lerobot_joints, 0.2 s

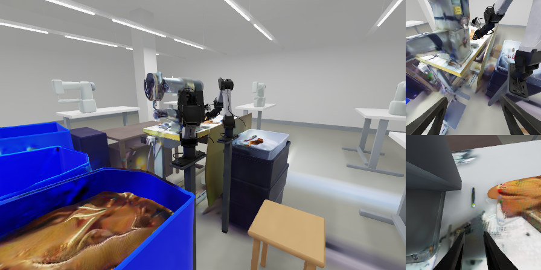R joints -50 110 63 -3 -34 -32, 371 -514 69, 77 -3 -63, -8 -100 -5, 34. L joints -49 32 21 -11 15 6, 147 2 184, 39 -84 -38, -91 -43 0, 91. Camera -524 910 369, 53 -81 -26, -84 -55 0
{"right_j1.pos": -49.7, "right_j2.pos": 110.4, "right_j3.pos": 62.9, "right_j4.pos": -2.9, "right_j5.pos": -34.3, "right_j6.pos": -31.5, "right_grip.pos": 37, "left_j1.pos": -49.3, "left_j2.pos": 32.1, "left_j3.pos": 20.7, "left_j4.pos": -10.9, "left_j5.pos": 14.9, "left_j6.pos": 5.8, "left_grip.pos": 99}

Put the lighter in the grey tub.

{"right_j1.pos": -47.2, "right_j2.pos": 114.8, "right_j3.pos": 65.4, "right_j4.pos": 5.5, "right_j5.pos": -33.5, "right_j6.pos": -28.0, "right_grip.pos": 37, "left_j1.pos": -49.3, "left_j2.pos": 32.1, "left_j3.pos": 20.7, "left_j4.pos": -10.9, "left_j5.pos": 14.9, "left_j6.pos": 5.8, "left_grip.pos": 100}
